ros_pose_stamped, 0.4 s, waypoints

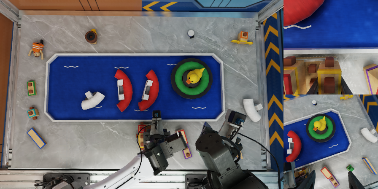R 254 -237 273, 54 -21 -82, -33 -94 2, 53. L 222 -80 48, 28 -7 -96, 2 -100 8, 31. Camera 301 -10 860, 10 -1 -100, 1 -100 1
right_pose: {position: {x: 0.2541, y: -0.2368, z: 0.2735}, orientation: {x: 0.939, y: -0.159, z: 0.298, w: 0.059}}
right_gripper: {position: 0.0533}
left_pose: {position: {x: 0.2222, y: -0.0797, z: 0.0482}, orientation: {x: 0.989, y: 0.015, z: 0.140, w: 0.039}}
left_gripper: {position: 0.0311}

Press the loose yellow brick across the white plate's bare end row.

right_pose: {position: {x: 0.2540, y: -0.2365, z: 0.2733}, orientation: {x: 0.940, y: -0.159, z: 0.297, w: 0.059}}
right_gripper: {position: 0.0532}
left_pose: {position: {x: 0.2284, y: -0.0874, z: 0.0476}, orientation: {x: 0.987, y: 0.017, z: 0.148, w: 0.051}}
left_gripper: {position: 0.0000}
